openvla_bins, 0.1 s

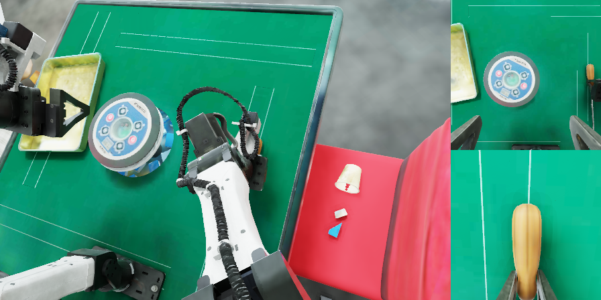R 54 39 687, 32 1 95, 93 17 -32, 21. L -272 -73 516, 38 -15 91, 92 20 -34, 94. Camera 956, -27 -30 -91

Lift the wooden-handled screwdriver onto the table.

128 128 129 128 129 128 0 128 128 128 128 128 128 255
